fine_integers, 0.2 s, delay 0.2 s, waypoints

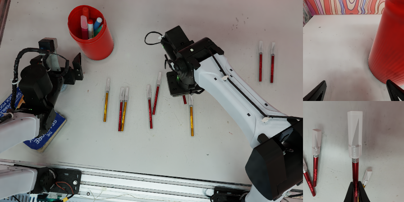R 315 -76 53, -4 -2 -100, 29 -96 1, 7. L 378 304 57, 89 4 -45, 4 -100 -1, 93. Camera 140 4 746, 18 2 -98, 11 -99 0
31542,-7649,5323,30924,4572,-596,682,37792,30423,5675,-26537,-482,-16262,9260

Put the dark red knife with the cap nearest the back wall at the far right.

37558,-19849,7313,31199,2493,-404,0,37796,30427,5682,-26533,-479,-16264,9260
